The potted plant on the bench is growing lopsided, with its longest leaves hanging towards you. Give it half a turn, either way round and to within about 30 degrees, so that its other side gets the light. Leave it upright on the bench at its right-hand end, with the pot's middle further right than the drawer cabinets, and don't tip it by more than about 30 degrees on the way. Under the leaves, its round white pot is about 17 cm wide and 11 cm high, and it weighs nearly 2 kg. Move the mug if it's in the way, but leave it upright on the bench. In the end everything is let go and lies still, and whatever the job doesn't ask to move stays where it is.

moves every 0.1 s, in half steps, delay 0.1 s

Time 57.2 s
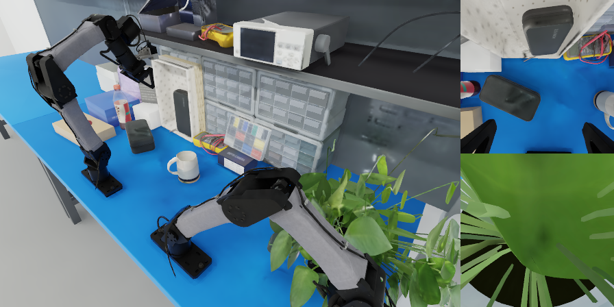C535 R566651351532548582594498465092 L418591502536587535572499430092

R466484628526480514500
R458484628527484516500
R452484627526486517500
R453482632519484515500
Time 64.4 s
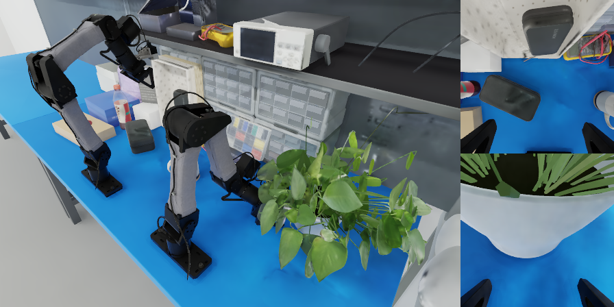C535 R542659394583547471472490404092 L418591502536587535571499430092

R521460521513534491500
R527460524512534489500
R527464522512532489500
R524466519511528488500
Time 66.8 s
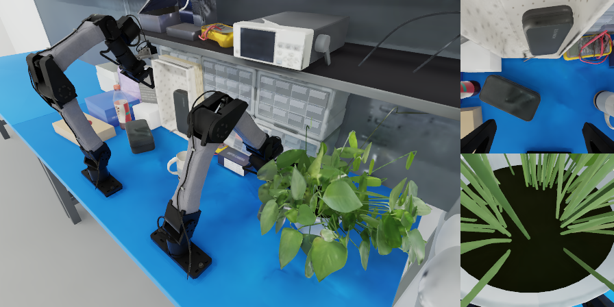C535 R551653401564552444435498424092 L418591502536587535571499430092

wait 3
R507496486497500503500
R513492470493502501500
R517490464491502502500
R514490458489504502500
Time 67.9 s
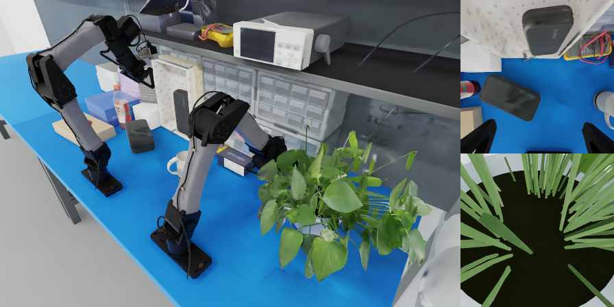C535 R554653400564551443436496423092 L418591502536587535571499430092

R524466418484494488500
R524462409483496483500
R524460412484498479500
R525456417487498476500
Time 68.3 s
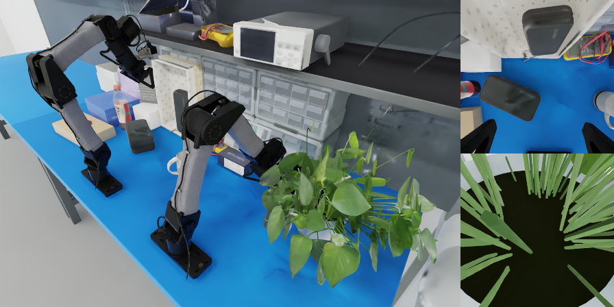C535 R554653396569551449443495418092 L418591502536587535571499430092

R524454421489500472500
R525452425492500470500
R527448428495500467500
R529446430497500466500
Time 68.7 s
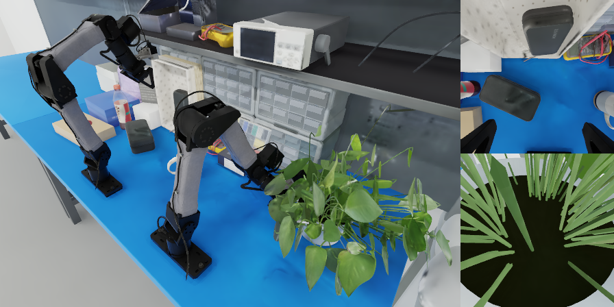C535 R554653390577546456453494412092 L418591502536587535571499430092

R530440431500500463500
R531436435501498459500
R533430437503496458500
R535424440503494455500
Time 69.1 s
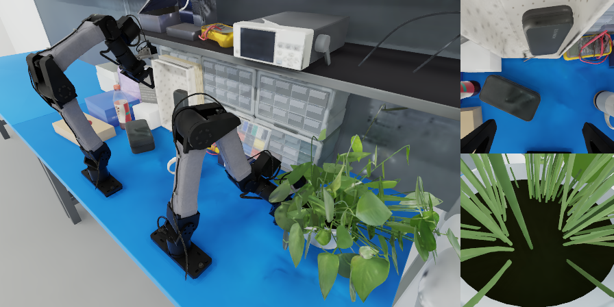C535 R555653386584541464463495407092 L418591502536587535571499430092

R539418444503488452500
R543412449505484448500
R548410455505474448500
R552406460505466445500
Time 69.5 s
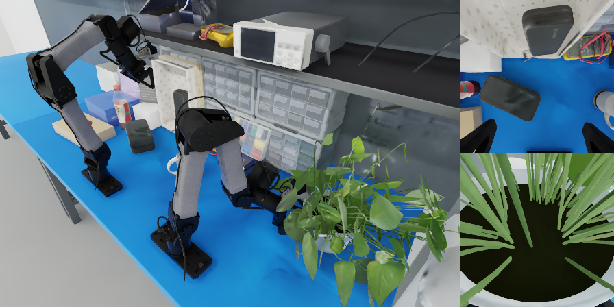C535 R557653381590536475475495403092 L418591502536587535571499430092

R556408464503460449500
R557410471503454455500
R500500500500500500500
R500500500500500500500
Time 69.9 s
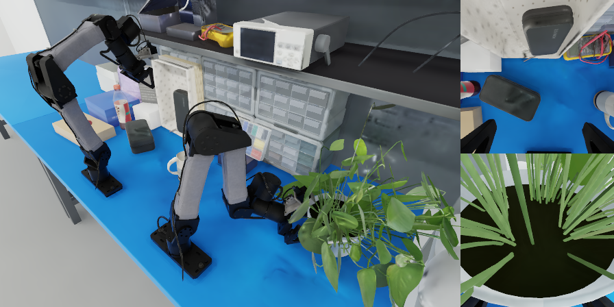C535 R559654376592535484484496401092 L418591502536587535571499430092

R493492514
R501484504502500493500
R501486507503498495500
R501486507505498493500
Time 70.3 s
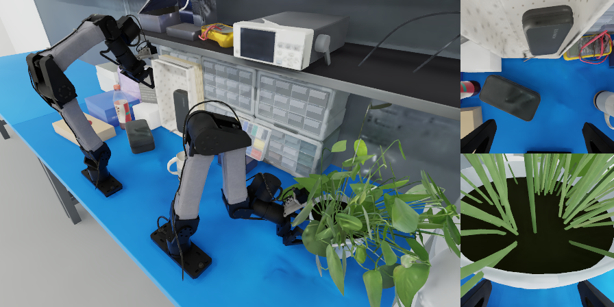C535 R558655376591536481482494402092 L418591502536587535571499430092

R502486509505496493500
R504486510505496493500
R504486510505496493500
R504488510505496493500
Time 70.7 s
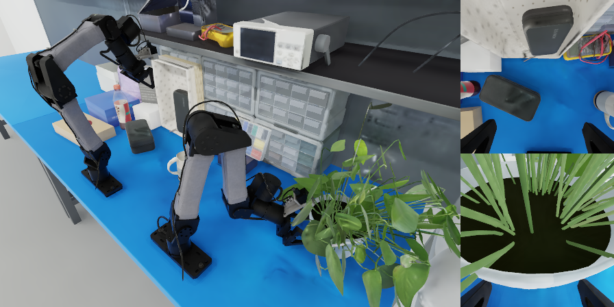C535 R558655376591536480481494402092 L418591502536587535571499430092

R509478508506496489500
R518470505507498483500
R522466504507498481500
R527464500508500479500
R528466499508500479500
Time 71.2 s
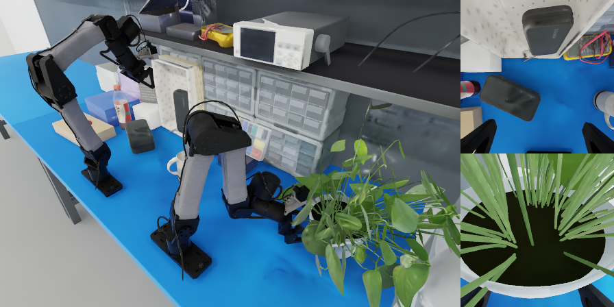C535 R559651376593531481481497402092 L418591502536587535571499430092

R533466498508502479500
R537460497509502476500
R541454496509500474500
R546448495509496471500
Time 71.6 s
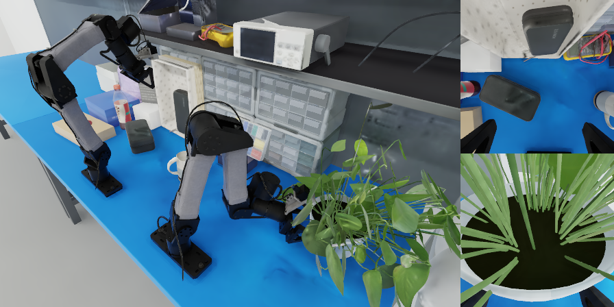C535 R560650376594529481481498402092 L418591502536587535571499430092

R550444493508492472500
R555438489506490471500
R556432488505488469500
R557428492504484468500
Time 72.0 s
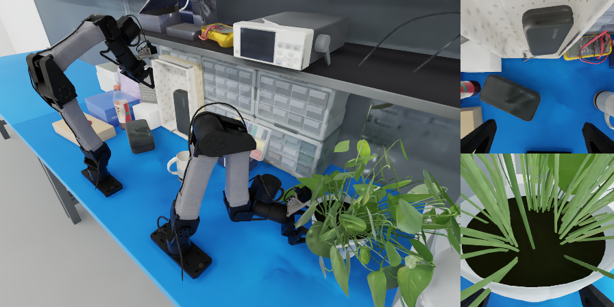C535 R561650375595528485484500401092 L418591502536587535571499430092

R560424495505480466500
R562422498502472466500
R565422504499466466500
R566422506498462467500
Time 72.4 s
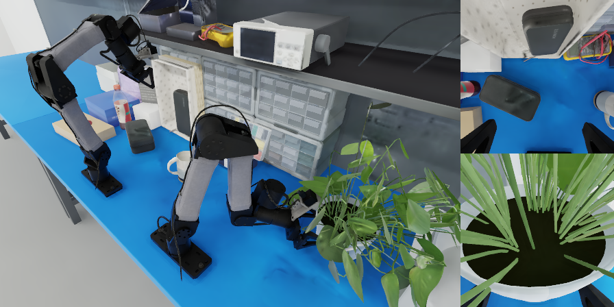C535 R564650373596528492491501400092 L418591502536587535571499430092

R568424507497460466500
R567426513496456469500
R565430517495452470500
R564436521492450473500
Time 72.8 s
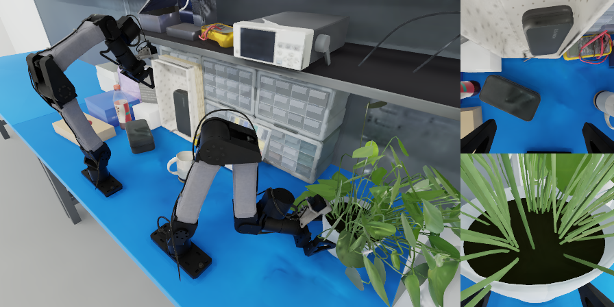C535 R569650370596527504503503400092 L418591502536587535571499430092

R561442527492448475500
R557448532492446478500
R554456535491444484500
R551460537491446487500
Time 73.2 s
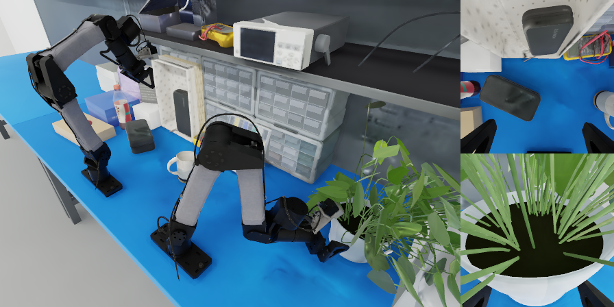C535 R574648367595526517517502401092 L418591502536587535571499430092

R548466543491444489500
R500500500500500500500
R500500500500500500500
R494496502499504496500
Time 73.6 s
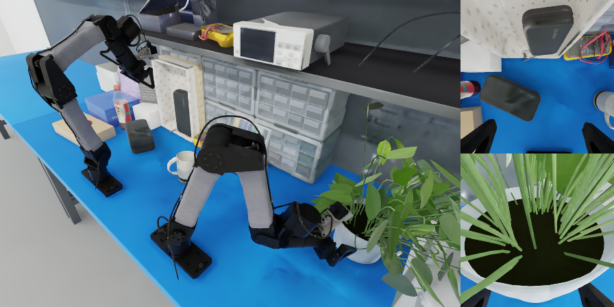C535 R577649366593530523523503403092 L418591502536587535571499430092

R501486502499502493500
R500488503499500493500
R500488503499500493500
R500488503499500493500
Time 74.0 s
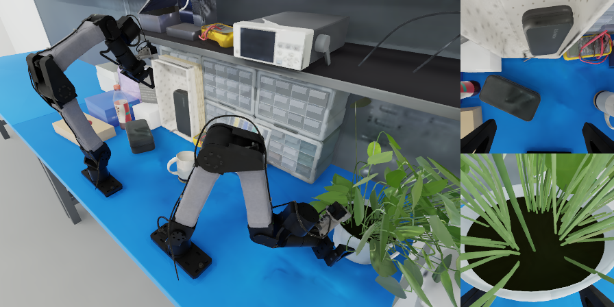C535 R576650366593530522522503403092 L418591502536587535571499430092

R500488503499500493500
R500490503
R500492503
R501494502
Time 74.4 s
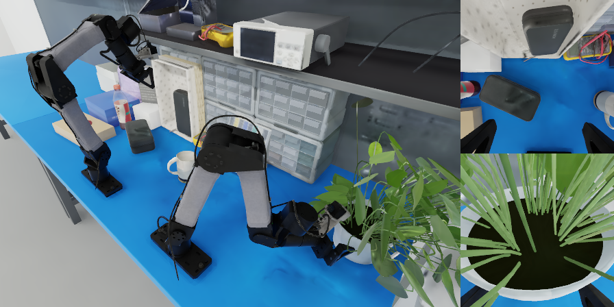C535 R576649366593529521522502402092 L418591502536587535571499430092

R501496502
R501496502
R501496502
R482514497495484504500
R462532493492468509500
R471528483492458512500
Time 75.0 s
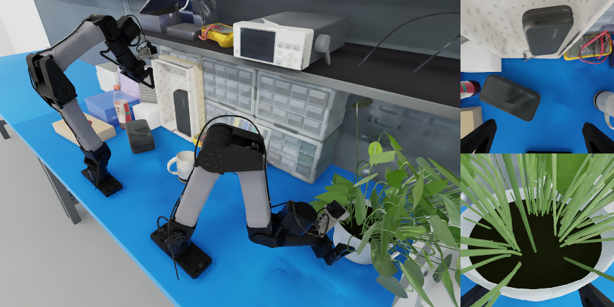C535 R576648366593528523523501403092 L418591502536587535571499430092

R482524470493456517500
R494524478496450522500
R499520490497446524500
R497528503498444525500
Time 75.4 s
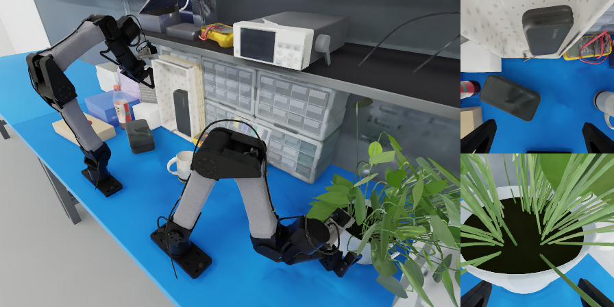C535 R577648360588530537540495408092 L418591502536587535571499430092

R503528500500446524500
R505526509502460520500
R506520516503474516500
R505516524502486511500
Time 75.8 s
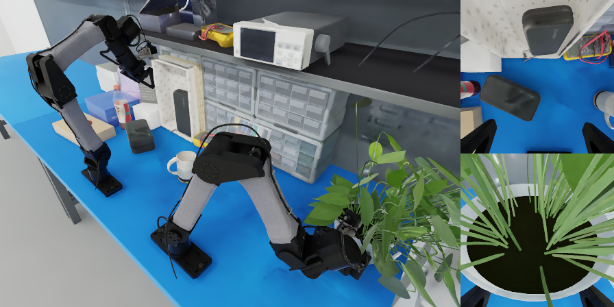C535 R579648360576535555560495420092 L418591502536587535571499430092

R510512526501488510500
R512508535502486509500
R516506542502484509500
R516504555502476506500
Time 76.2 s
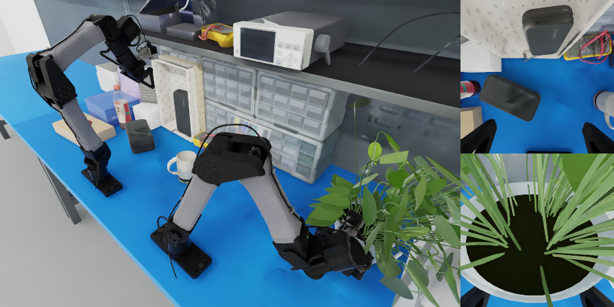C535 R580648360575536556561496421092 L418591502536587535571499430092

R517500568502468506500
R519498576504460505500
R515494587505452503500
R517496589508448503500
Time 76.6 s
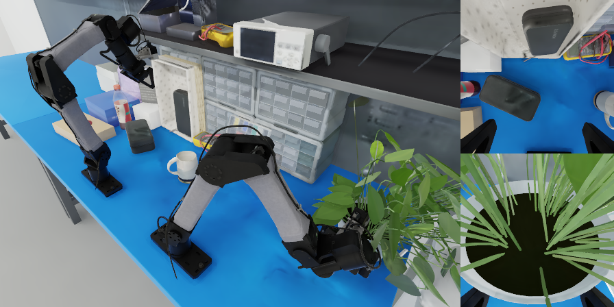C535 R583647361571539558565494424092 L418591502536587535571499430092

R512496590510446505500
R509496596512446505500
R505496597515446505500
R497498603518444505500
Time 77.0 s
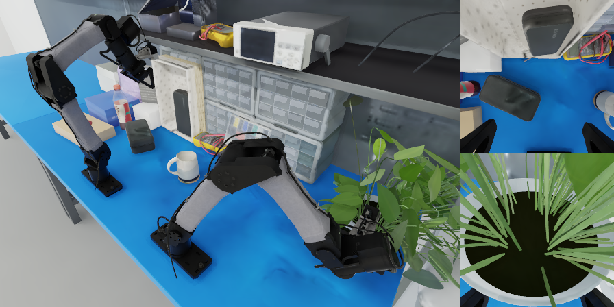C535 R590647363564541564573491432092 L418591502536587535571499430092

R491498609519442507500
R483500611521444508500
R474500613523448511500
R466500613525452513500
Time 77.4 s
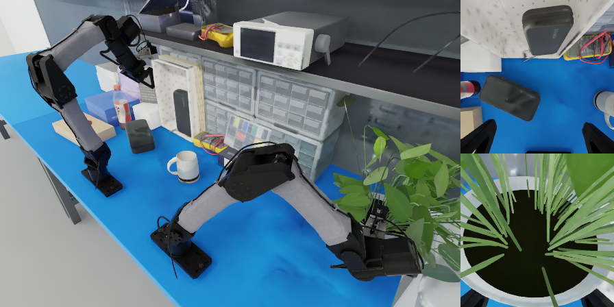C535 R595647364557543570580489441092 L418591502536587535571499430092

R461500614527454513500
R456512589523464517500
R453520568521472518500
R450526555520478523500
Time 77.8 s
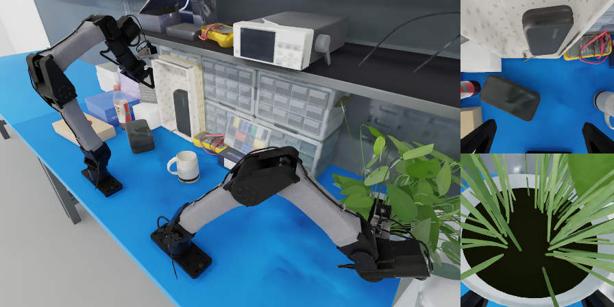C535 R597647364554545571583487446092 L418591502536587535571499430092

R445526543521478524500
R440524534522480526500
R437524528524482527500
R436524524525484529500
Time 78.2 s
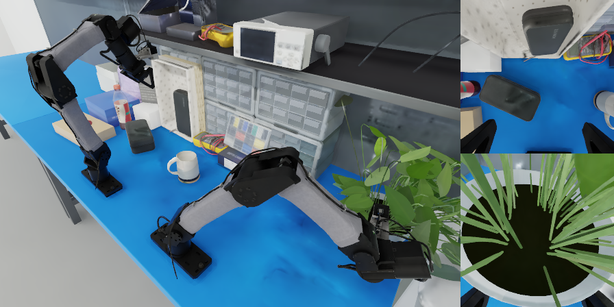C535 R596648363553546571584483448092 L418591502536587535571499430092

R438524520526488530500
R441524515526490530500
R444524512526492530500
R444524506525492529500
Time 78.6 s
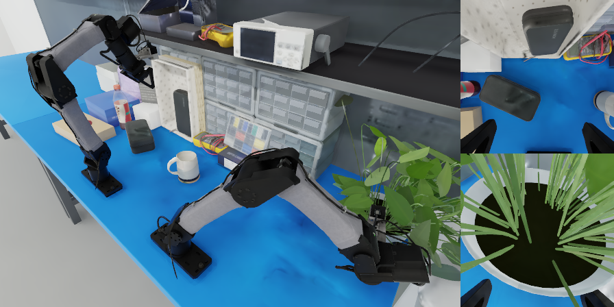C535 R594648363551546573586484451092 L418591502536587535571499430092

R447524506524494530500
R451522508522494528500
R457520508524496527500
R461520507522496526500
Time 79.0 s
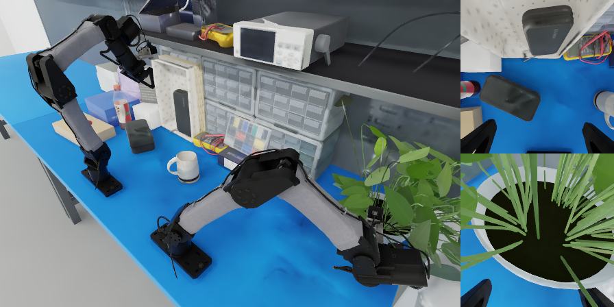C535 R592649363549546574587486452092 L418591502536587535571499430092

R461518507522496526500
R461518507522496526500
R461518507522498526500
R463518509520498525500
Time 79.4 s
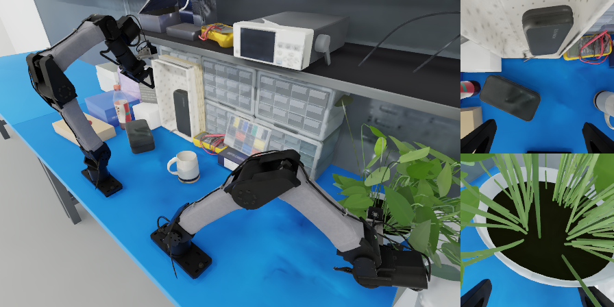C535 R591649363548545576587487453092 L418591502536587535571499430092

R467512508515498524500
R472508511511498519500
R478504508509500516500
R483504507506500513500
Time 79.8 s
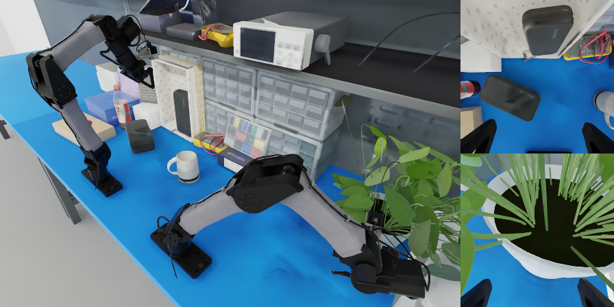C535 R589651363544543579588495453092 L418591502536587535571499430092

R487504503504500510500
R491504502501500507500
R496502501
hold
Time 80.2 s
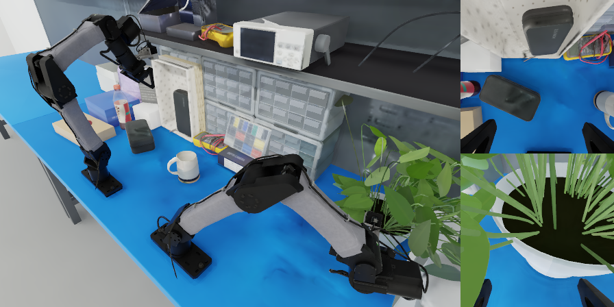C535 R587651364542543580588501453092 L418591502536587535571499430092

hold
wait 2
R488496471494506500500
R474494446493510501500
R460490424490516504500
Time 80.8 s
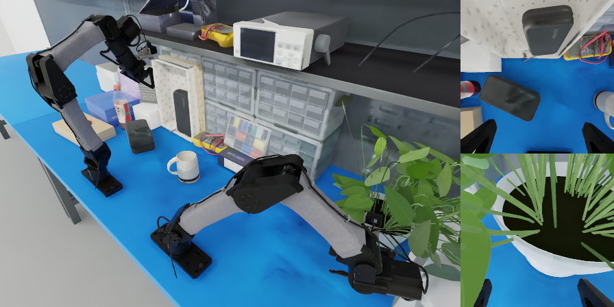C535 R587651363543543579588501452092 L418591502536587535571499430092

R461490444493512504500
R453476453488512505500
R450460458486512502500
R441452451484514503500
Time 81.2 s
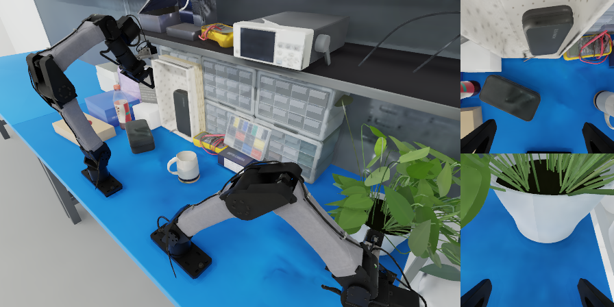C535 R581652351548545575583503445092 L418591502536587535571499430092

R425434441481524506500
R409424436479534510500
R396412458482538513500
R401400475483542514500
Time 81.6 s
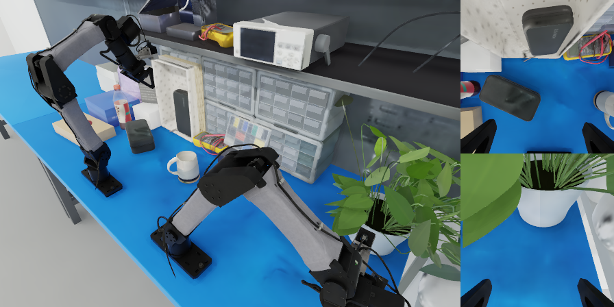C535 R570643342556551565576500435092 L418591502536587535571499430092

R402400498486542515500
R403406513490544516500
R398418526495546515500
R393428530498548515500
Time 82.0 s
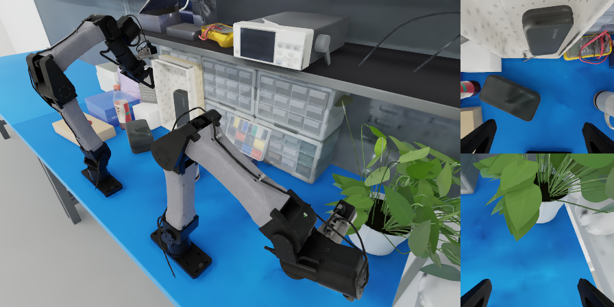C535 R555625342566556550562496422092 L418591502536587535571499430092

R424460519500538516500
R459488504502526514500
R485516495502516514500
R489524494501512513500
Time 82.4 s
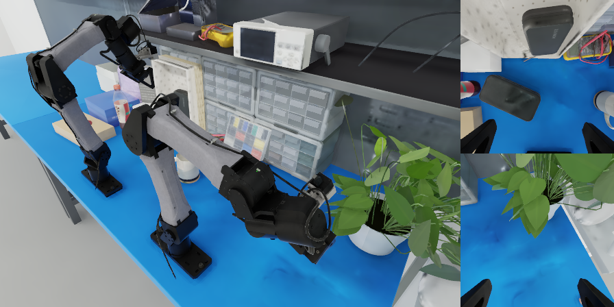C535 R545615346571558540551497414092 L418591502536587535571499430092

R492522494501510510500
R492520494499508508500
R493514495498506504500
R497506497
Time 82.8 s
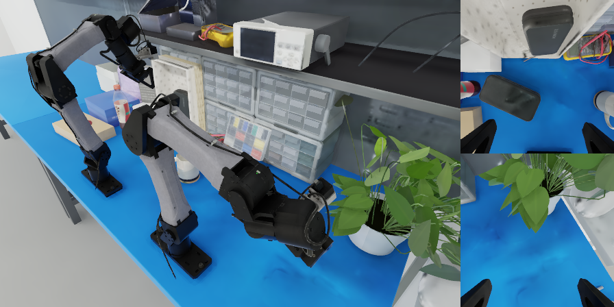C535 R544617345569561538548501412092 L418591502536587535571499430092

hold
R503492497496500495500
R505488496495500494500
R503488497495500494500
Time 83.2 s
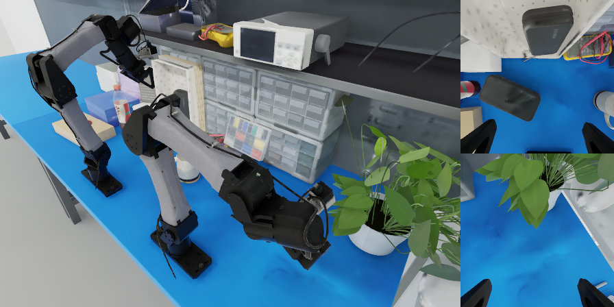C535 R543619345569562538546503411092 L418591502536587535571499430092

R503490497496500495500
R503494500
hold
hold
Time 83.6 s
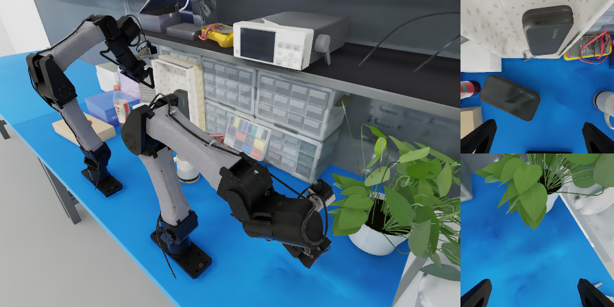C535 R544618345570562536546500411092 L418591502536587535571499430092

hold
hold
hold
hold
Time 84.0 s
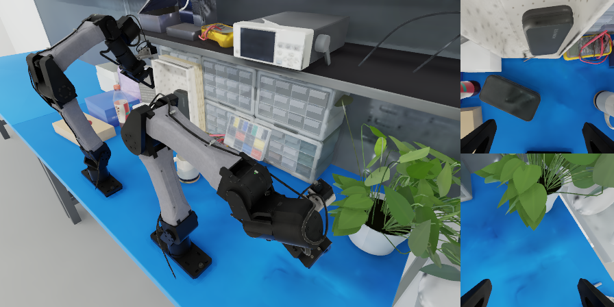C535 R544618345570561536546500411092 L418591502536587535571499430092

hold
hold
hold
hold
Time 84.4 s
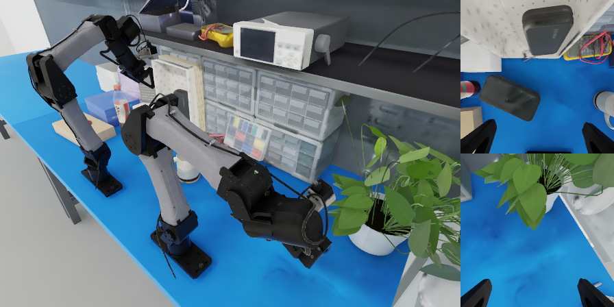C535 R544618345570561536546500411092 L418591502536587535571499430092

hold
hold
hold
hold
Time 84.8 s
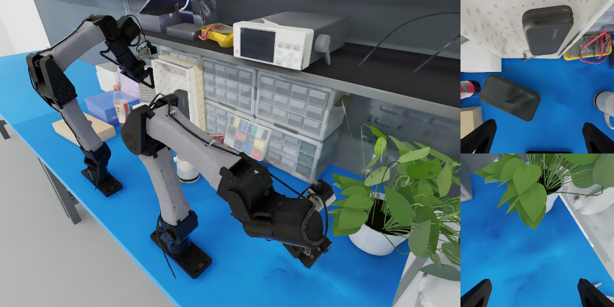C535 R544618345570561536546500411092 L418591502536587535571499430092

done
